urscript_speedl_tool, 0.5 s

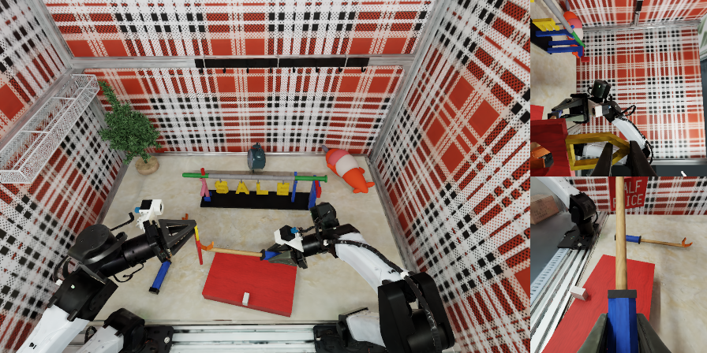R 24 723 315, -93 34 -12, -12 4 99, 24. L -175 544 305, 87 3 49, 6 -100 -4, 15. Camera 882, 0 76 65, 100 0 0

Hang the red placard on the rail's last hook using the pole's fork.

speedl(in_tool([0.033, 0.000, -0.012, -0.01, 0.00, 0.00]), a=5) # right
rq_move(255) # right
speedl(in_tool([-0.002, 0.000, 0.001, 0.01, -0.01, 0.00]), a=5) # left
rq_move(255) # left
